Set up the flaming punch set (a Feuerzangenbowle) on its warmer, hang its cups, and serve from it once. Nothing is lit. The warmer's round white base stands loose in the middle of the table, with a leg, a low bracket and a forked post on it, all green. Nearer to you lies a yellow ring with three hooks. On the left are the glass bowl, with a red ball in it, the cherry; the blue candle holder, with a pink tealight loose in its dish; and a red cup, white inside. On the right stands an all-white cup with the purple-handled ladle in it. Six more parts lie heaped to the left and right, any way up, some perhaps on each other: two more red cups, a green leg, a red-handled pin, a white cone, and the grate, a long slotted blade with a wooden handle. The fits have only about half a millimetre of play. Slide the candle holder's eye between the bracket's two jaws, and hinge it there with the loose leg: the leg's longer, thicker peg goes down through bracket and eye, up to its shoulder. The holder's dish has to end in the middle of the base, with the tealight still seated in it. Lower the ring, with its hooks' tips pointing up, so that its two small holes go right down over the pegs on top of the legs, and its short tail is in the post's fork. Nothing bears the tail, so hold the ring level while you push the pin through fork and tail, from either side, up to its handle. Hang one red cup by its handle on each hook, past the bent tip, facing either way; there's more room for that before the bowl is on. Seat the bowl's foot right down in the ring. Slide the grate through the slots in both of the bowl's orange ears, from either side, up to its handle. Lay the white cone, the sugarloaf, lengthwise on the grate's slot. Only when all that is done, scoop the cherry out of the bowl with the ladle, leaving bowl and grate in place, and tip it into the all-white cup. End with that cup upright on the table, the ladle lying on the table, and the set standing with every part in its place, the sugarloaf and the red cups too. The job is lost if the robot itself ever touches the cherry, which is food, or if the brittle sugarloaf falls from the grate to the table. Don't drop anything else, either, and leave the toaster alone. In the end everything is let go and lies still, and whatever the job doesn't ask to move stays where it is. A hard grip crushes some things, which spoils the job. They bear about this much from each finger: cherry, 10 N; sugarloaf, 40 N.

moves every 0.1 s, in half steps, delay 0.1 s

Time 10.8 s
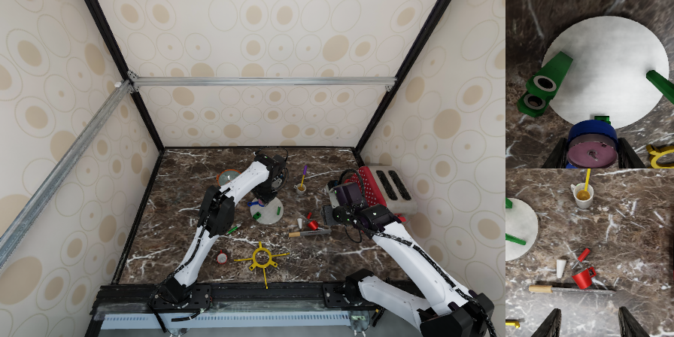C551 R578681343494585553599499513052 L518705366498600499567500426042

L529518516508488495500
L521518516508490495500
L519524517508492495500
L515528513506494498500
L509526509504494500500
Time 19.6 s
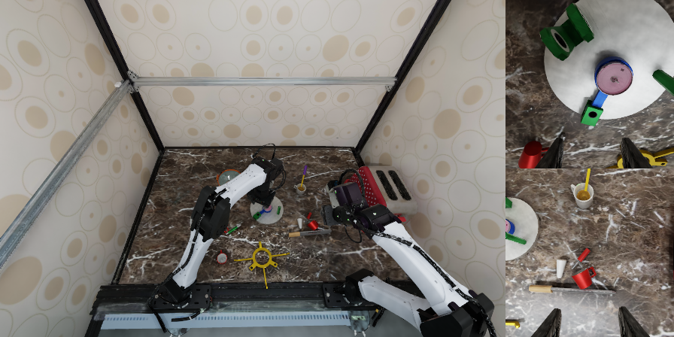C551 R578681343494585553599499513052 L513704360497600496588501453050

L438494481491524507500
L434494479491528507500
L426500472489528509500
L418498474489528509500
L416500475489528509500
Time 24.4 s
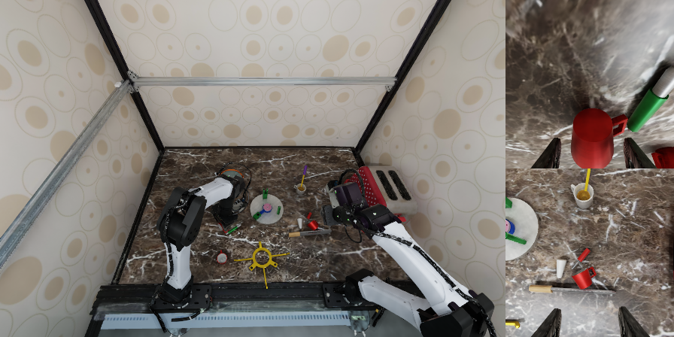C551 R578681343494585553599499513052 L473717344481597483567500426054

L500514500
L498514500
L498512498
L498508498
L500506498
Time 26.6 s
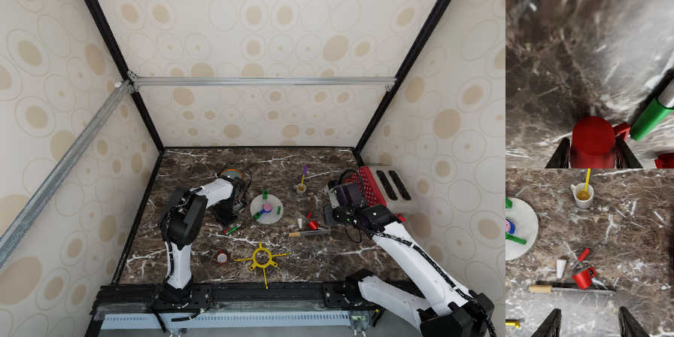C551 R578681343494585553599499513052 L473719344481597482567500426038

L474446532502504498504
L466460547508504495500
L467476541508502495500
L471492536508502495490
L479500534508504497504
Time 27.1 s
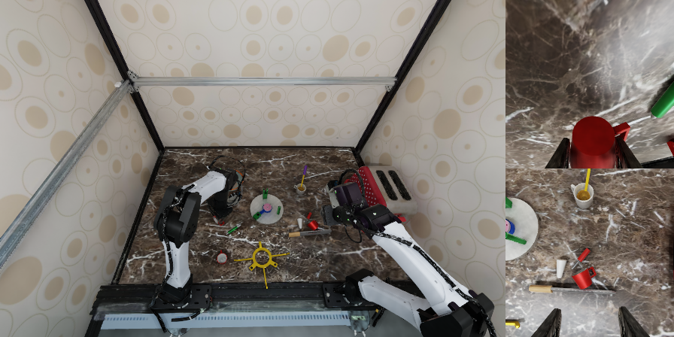C551 R578681343494585553599499513052 L468713350483597483568499426038

L485504535508502497500
L489512535508502497500
L495514533510502497490
L496514528510502497490
L500508524510502497504
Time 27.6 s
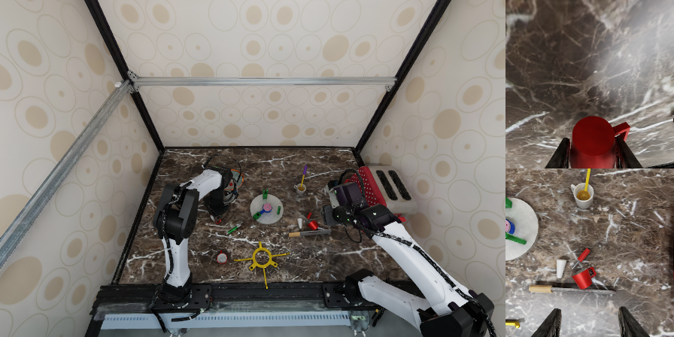C551 R578681343494585553599499513052 L464715353484597483568498426038

L499510516506500500500
L499514512
L499514510
L499514508
L498516504
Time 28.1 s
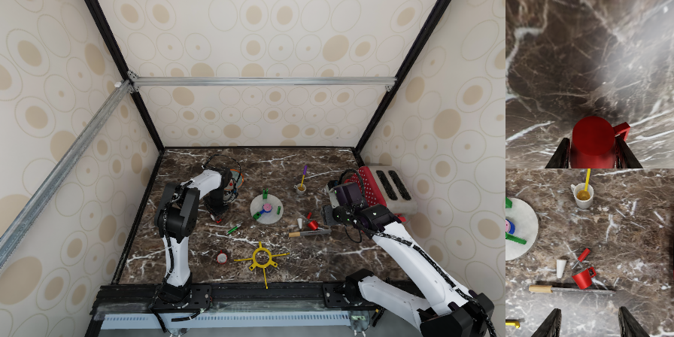C551 R578681343494585553599499513052 L464717355485597484568498426038

L498514502
L498510502
L498506504502500500490
L498504504502500500504
L498504504
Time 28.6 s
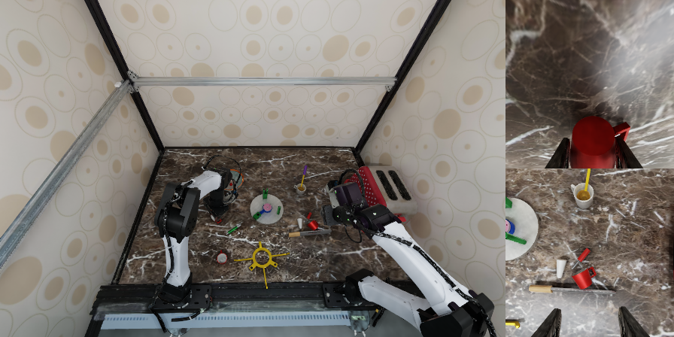C551 R578681343494585553599499513052 L464719355485598484568498426038

L498502504
L500502504
L500502502502502500490
hold
L498502500502500502516
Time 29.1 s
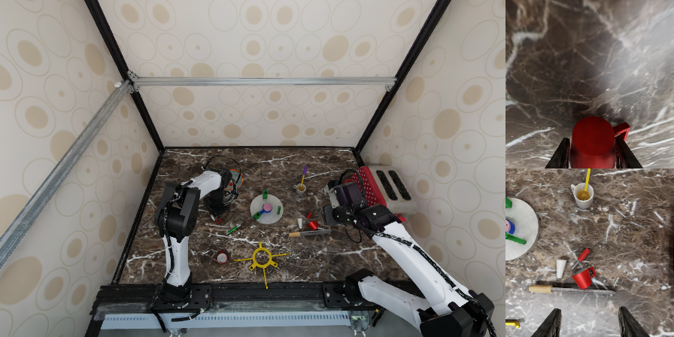C551 R578681343494585553599499513052 L464719355485598484567499426038

L498502500502500502516
L500500500502500502512
L500496502
L502496502
L502496500
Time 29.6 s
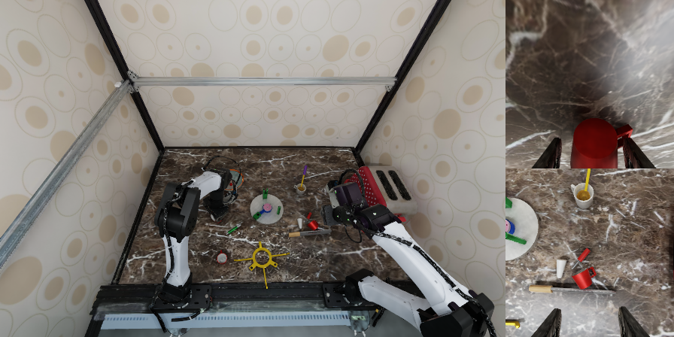C551 R578681343494585553599499513052 L464720355484598485567500426053

L501482492496500500500
L501468486492500503500
L501448488492500503500
L506430496
L509426507502500498500
L509428511508500497500
L509444507506500498500
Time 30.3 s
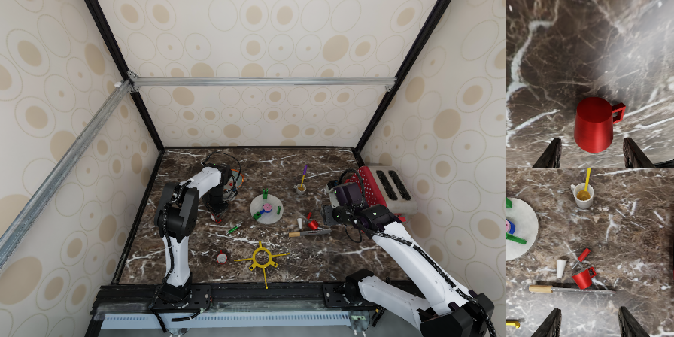C551 R578681343494585553599499513052 L464714355483597482567498426053

L506460502
L504474498
L504480496
L504480498
L506482502
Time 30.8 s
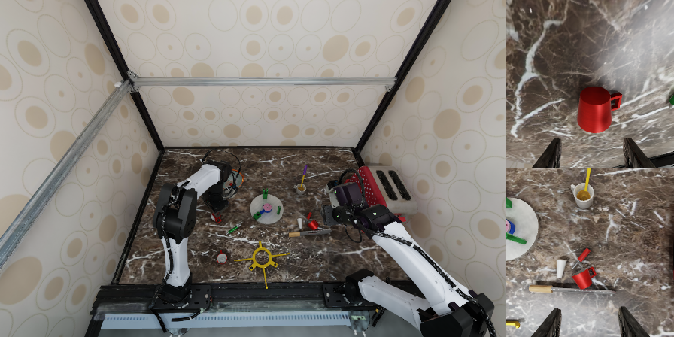C551 R578681343494585553599499513052 L464709356484597484567499426053

L504484504
L504492502
hold
hold
hold
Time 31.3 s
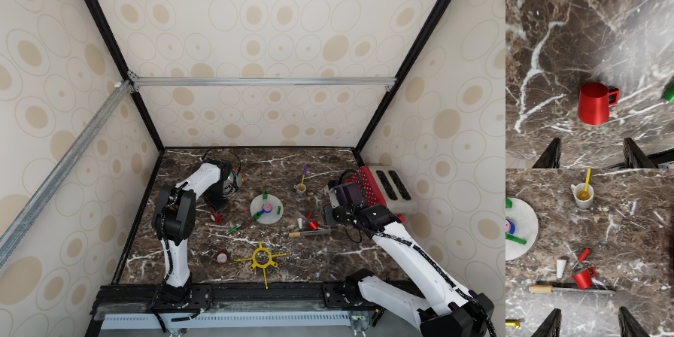C551 R578681343494585553599499513052 L465706356484598485567500426053

L514496503511502487480
L529490508522504476480
L532492493529504466490
L533500485533506461500
L530510480533508459500
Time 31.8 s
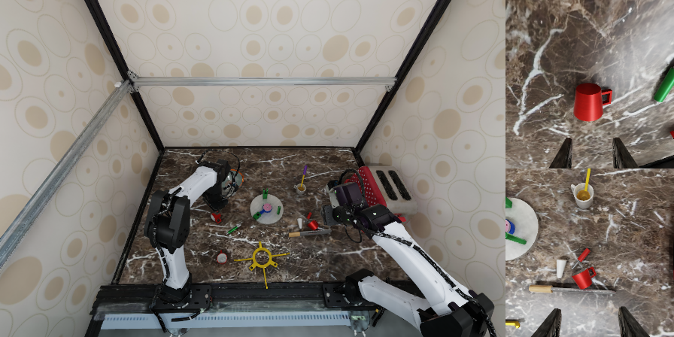C551 R578681343494585553599499513052 L466704354493600495567501426034

L531514488533510457500
L534514495535510457500
L532512499537510457500
L532510499539510457500
L532506499539510455500
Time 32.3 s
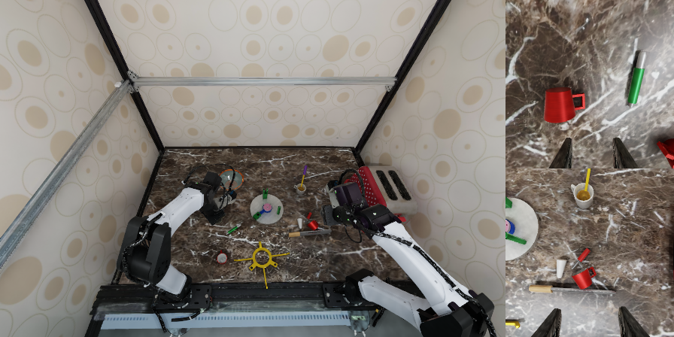C551 R578681343494585553599499513052 L470705347513599510565499424034

L532504499539510455500
L532502501541512455500
L532502499541512457500
L532500497541510457500
L530502496537510463500
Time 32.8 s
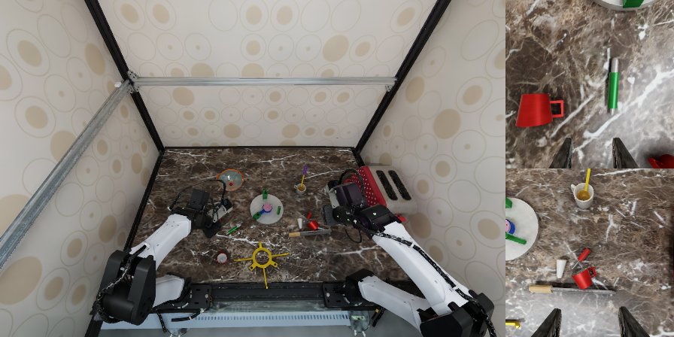C551 R578681343494585553599499513052 L473708339538588529563498422034

L526502498532508467500
L522500502526506474500
L519502507521506480500
L517502509515504487500
L515506507511504489500
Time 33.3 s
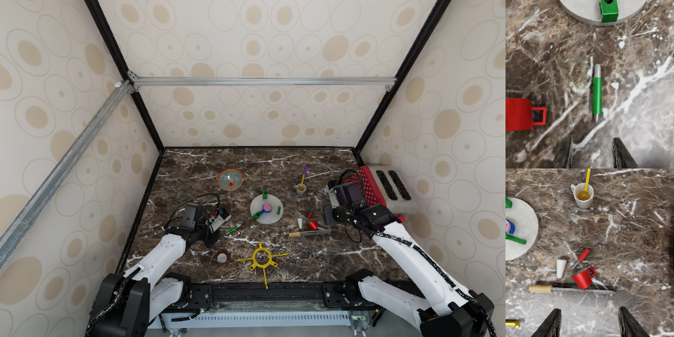C551 R578681343494585553599499513052 L475710335550578538560500420034

L514508505509504491500
L514512501507504491500
L514512499507504491500
L514506501507504491500
L512502505507504491500
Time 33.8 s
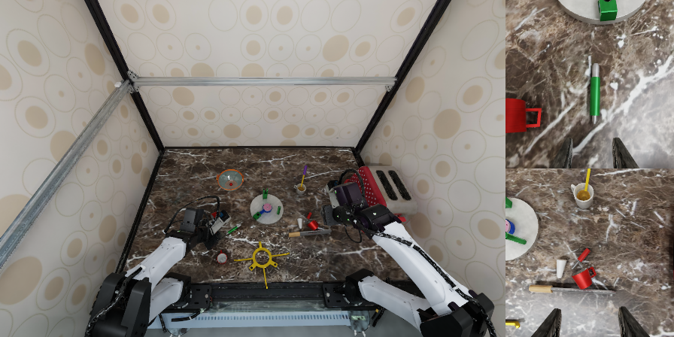C551 R578681343494585553599499513052 L476713335551577539561500420034

L511498507508502493500
L511498507508502493500
L508500505506504494500
L508500505506504496500
L506500506506502496500
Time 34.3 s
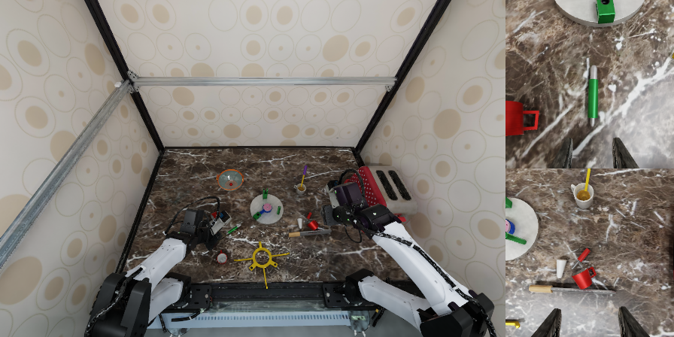C551 R578681343494585553599499513052 L476712335552575540561500420034

L506502504
hold
hold
hold
hold
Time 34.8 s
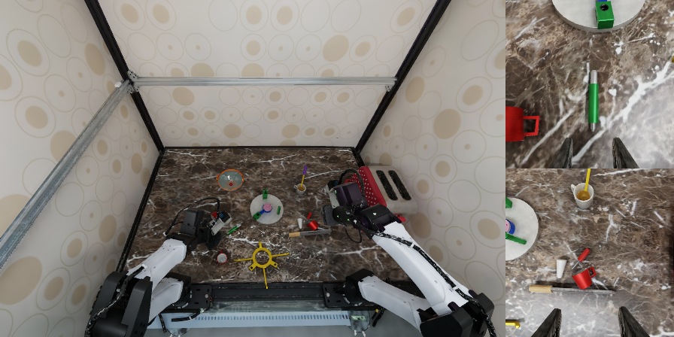C551 R578681343494585553599499513052 L477712335554573541560501420034

hold
hold
L511510513502500500500
L520518524504500498500
L522520530508500497500
L516516531508498499500
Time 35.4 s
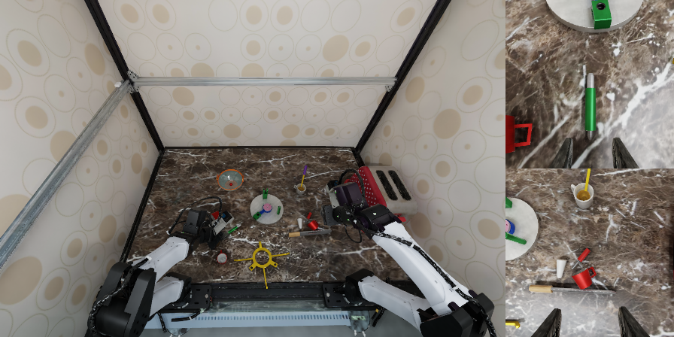C551 R578681343494585553599499513052 L480715336555574539558499419034

L514508531510496499500
L510508527508496501500
L506508524506496502500
L503510518504496504500
L501512514502496504500
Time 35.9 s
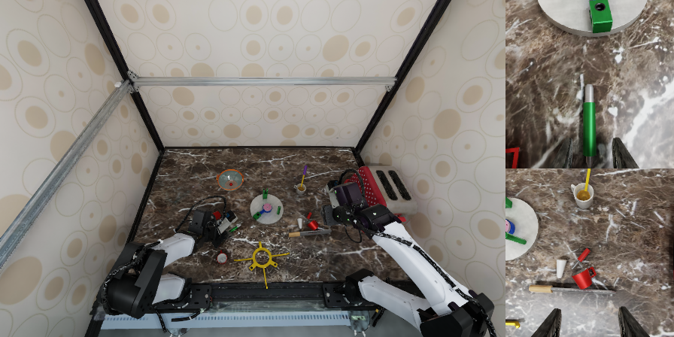C551 R578681343494585553599499513052 L483719339557572539557499418034

L503514512502496504500
L501514512502496504500
L499510510502496504500
L495504510502496504500
L493502509502496504500
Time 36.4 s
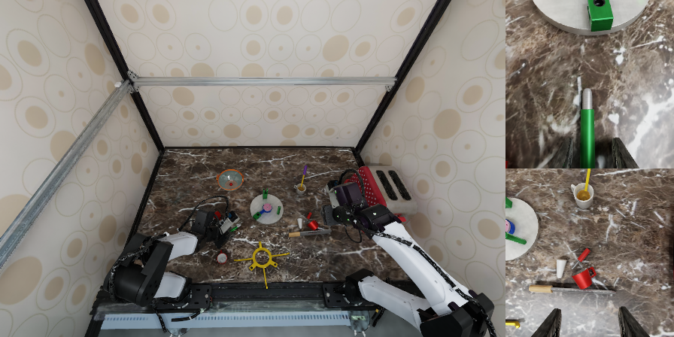C551 R578681343494585553599499513052 L485721339557573538557498418034

L492502507502496504500
L492502507502496504500
L492502507502496504500
L492502505
L494502504
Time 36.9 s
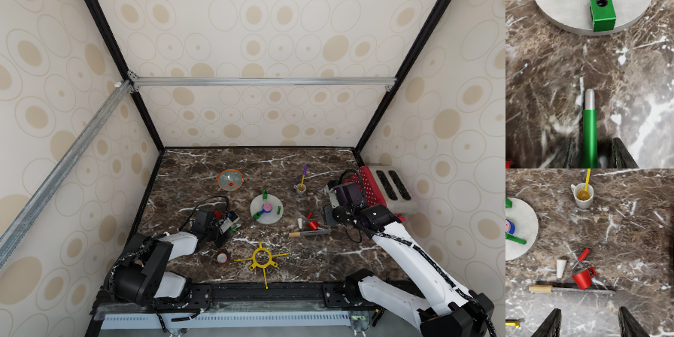C551 R578681343494585553599499513052 L484721340556573539558499418034

L496502502
hold
hold
hold
hold
L502502498500500500473
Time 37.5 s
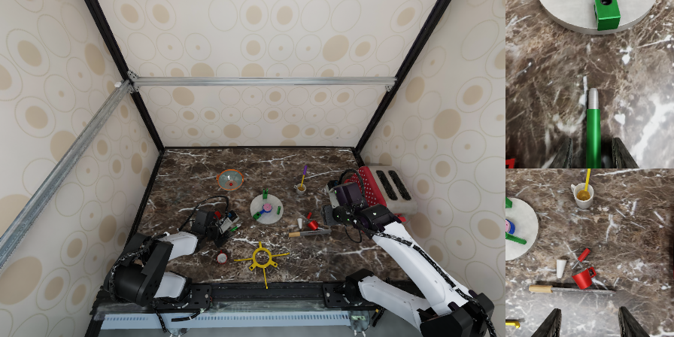C551 R578681343494585553599499513052 L484721340555573540558500419034

L502500498500500500473
L500500498498500500488
hold
hold
hold
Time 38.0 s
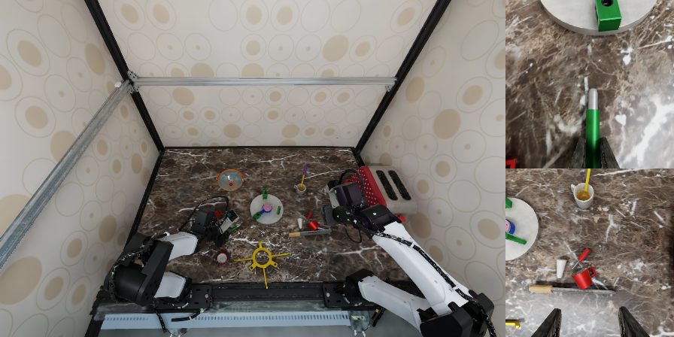C551 R578681343494585553599499513052 L484721340555573541559501419011

L500502498498500500504
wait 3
R526484496500508500500 L491490485493506515500
R550470494498516500500 L482478471488510529500
R576470492500528500500 L486460481493518539500
R586476491502532500500 L498450498503526544500
R581492486500528500500 L503454510508530546500
R575500486498524498500 L503458512510532547500
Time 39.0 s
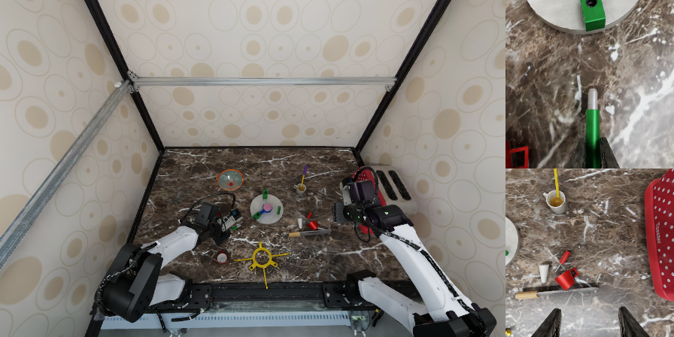C551 R590677343503584554600499497052 L484715339546582533551506414011

R545506488496512498500 L501464512510532549500
R519508490 L501468512508532550500
R501508492 L501468514510532549500
R499508492 L501468516510532547500
R499508492 L501466516510532547500
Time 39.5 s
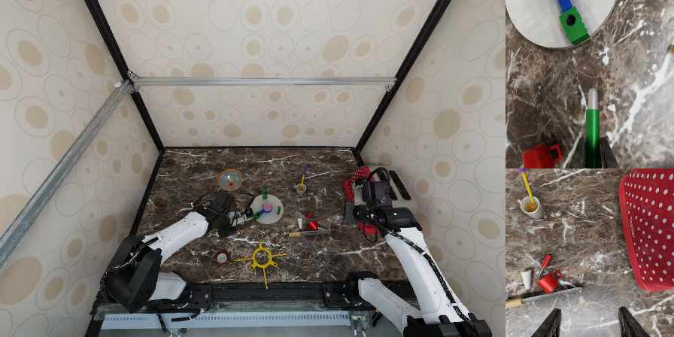C551 R597677342508584554599498488052 L487707341528591529528521406011

R501506492 L503466518510532547500
R502506494 L503466518512532547500
R502504496 L503468518512532547500
L503468518510532549500
L506468520510532549500
